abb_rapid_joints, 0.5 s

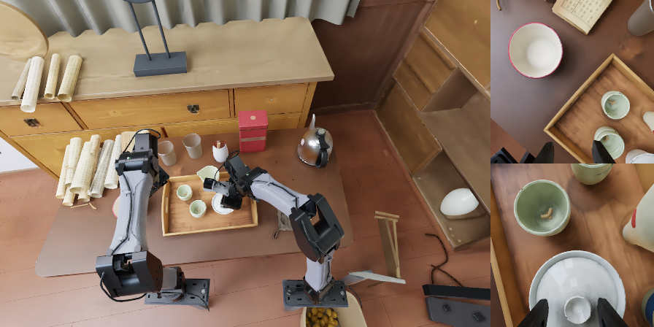R joints 39 107 77 -38 -19 -38, 299 84 88, 8 48 -87, 99 -17 -1, 45. L joints 8 82 84 -77 -13 -39, 282 313 221, 22 27 -94, 76 -65 -1, 35. Camera -101 1 968, 54 1 -84, 1 -100 0
T_ROB_R: MoveAbsJ [38.8,106.7,77.4,-37.7,-18.5,-38.3], vmax, fine, tool0;
T_ROB_R: g_MoveTo 45.3;
T_ROB_L: MoveAbsJ [8.0,82.0,84.2,-76.5,-13.2,-39.4], vmax, fine, tool0;
T_ROB_L: g_MoveTo 34.9;

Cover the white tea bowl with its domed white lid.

T_ROB_R: MoveAbsJ [37.9,93.5,80.0,-53.4,-18.7,-39.1], vmax, fine, tool0;
T_ROB_R: g_MoveTo 45.6;
T_ROB_L: g_MoveTo 35.5;
